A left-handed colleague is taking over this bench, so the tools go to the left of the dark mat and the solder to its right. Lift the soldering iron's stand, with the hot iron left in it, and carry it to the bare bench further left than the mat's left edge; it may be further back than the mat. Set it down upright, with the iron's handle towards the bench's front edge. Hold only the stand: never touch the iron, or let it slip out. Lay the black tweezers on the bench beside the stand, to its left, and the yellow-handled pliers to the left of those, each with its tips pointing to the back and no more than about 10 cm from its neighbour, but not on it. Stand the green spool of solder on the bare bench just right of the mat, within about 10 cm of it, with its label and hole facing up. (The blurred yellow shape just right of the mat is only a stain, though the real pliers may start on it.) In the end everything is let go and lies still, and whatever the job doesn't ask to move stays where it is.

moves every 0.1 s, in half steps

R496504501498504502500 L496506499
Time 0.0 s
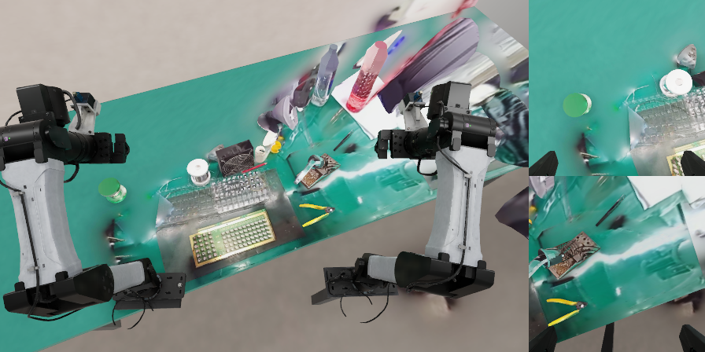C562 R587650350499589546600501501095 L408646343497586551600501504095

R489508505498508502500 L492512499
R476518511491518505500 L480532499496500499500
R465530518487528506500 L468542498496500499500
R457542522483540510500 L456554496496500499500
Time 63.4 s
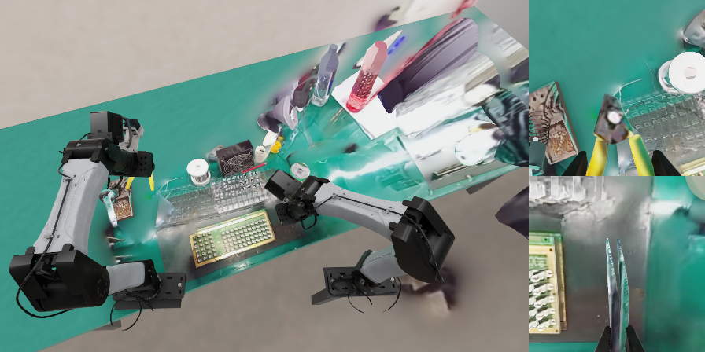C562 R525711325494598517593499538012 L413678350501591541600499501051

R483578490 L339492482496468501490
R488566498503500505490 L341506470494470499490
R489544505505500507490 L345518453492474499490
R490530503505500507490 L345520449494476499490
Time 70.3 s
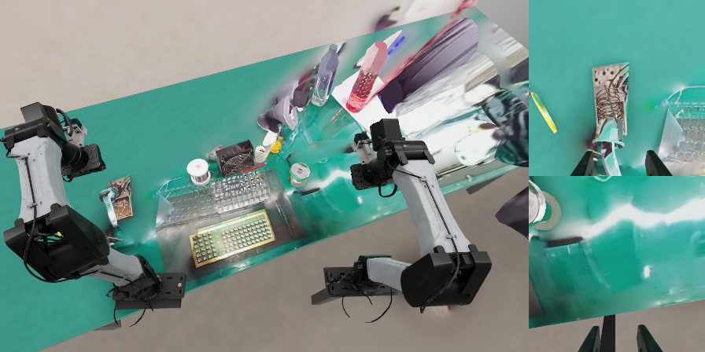C562 R573682342496597524598500518030 L389677348495596526596497529041

L651512518490478501500
L644528491488478502500
L642534479488478502500
L640538464488478502500
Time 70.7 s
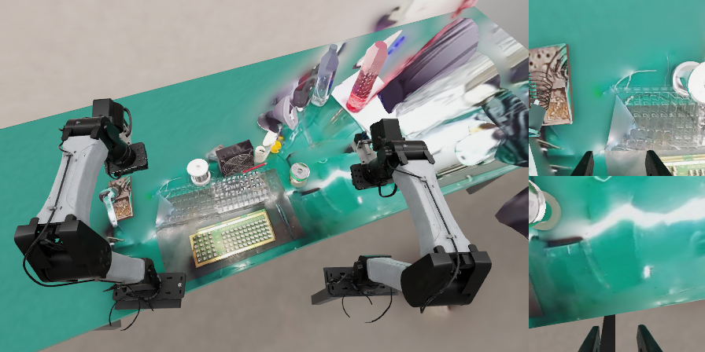C562 R573682342496597524598500518030 L417680348498598521596496528041

L638536462489478505500
L639538460491476505500
L639540460491476505500
L636542462491476505500
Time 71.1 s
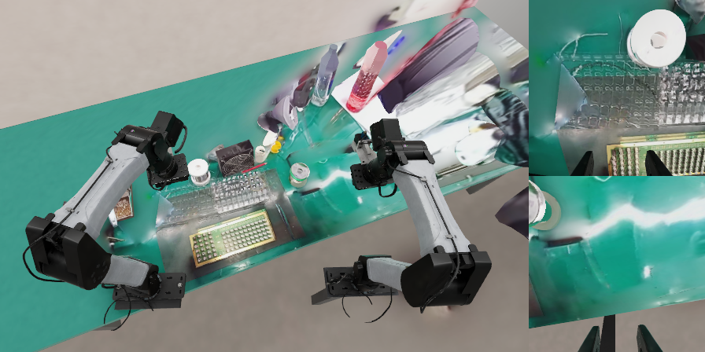C562 R573682342496597524598500518030 L444685341500599516596495528041

L638546468491476505500
L639550472491478507500
L644544477493478505500
L651536484497480504500
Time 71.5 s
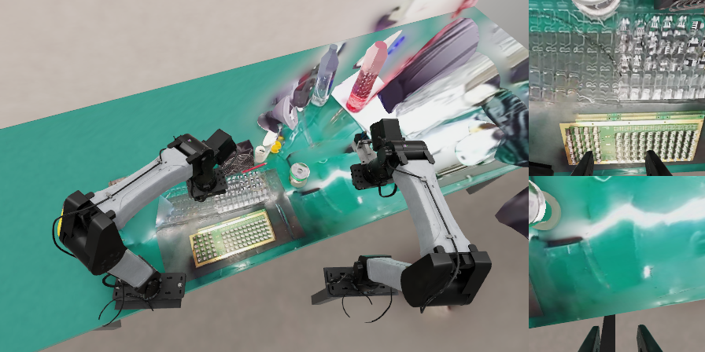C562 R573682342496597524598500518030 L468693334499600507595499530041

L655534485500480500500
L656536479498482500500
L657540475496482499500
L657542473494484501500
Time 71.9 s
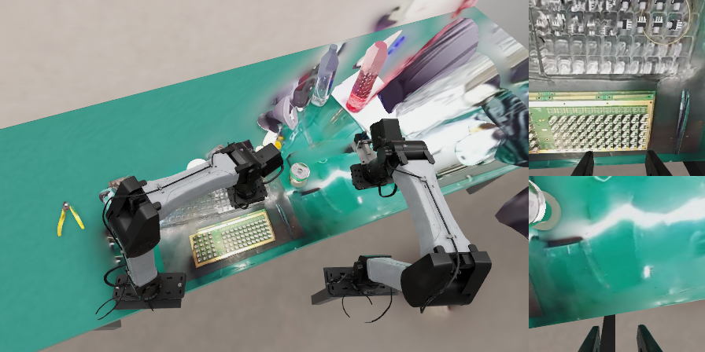C562 R573682342496597524598500518030 L495698330501600505595497532041

L656544469494486501500
L634552468491488505500
L611558467491488507500
L568572475493488509500
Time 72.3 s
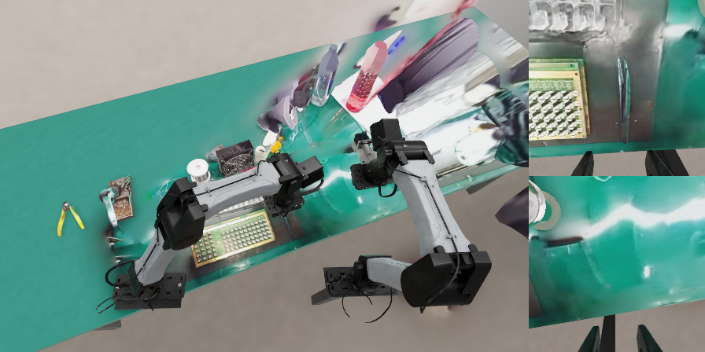C562 R573682342496597524598500518030 L520704326505600501594495534041

L537582481494490511500
L510578487498492512500
L505574495501494508500
L499560496501496506500
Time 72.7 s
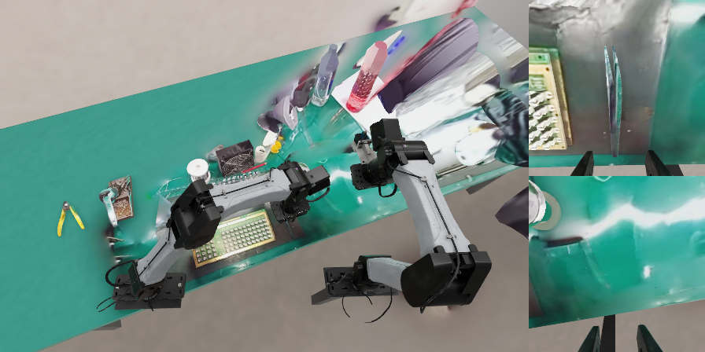C562 R573682342496597524598500518030 L523712324503600499593497537041

L497548495501496508500
L498536498501498508500
L496532497503498508500
L495530495503498508500
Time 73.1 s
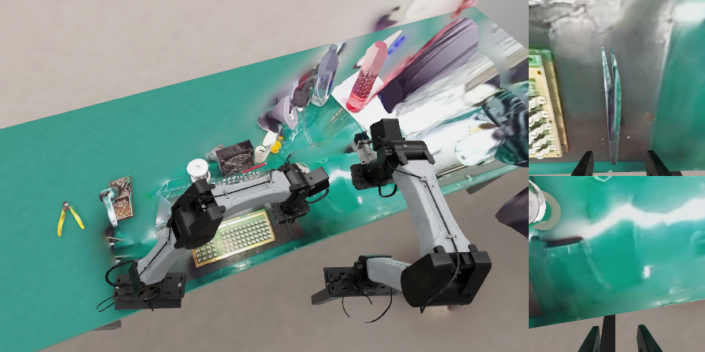C562 R573682342496597524598500518030 L524714324504600499593496537041

L495528495503498508500
L491530495501498510500
L491528495501498510500
L491526495501498510500
L491528495501498510500
L491528495501498510500
L491528495501498510500
L491526495501498510500
L491526495501498510500
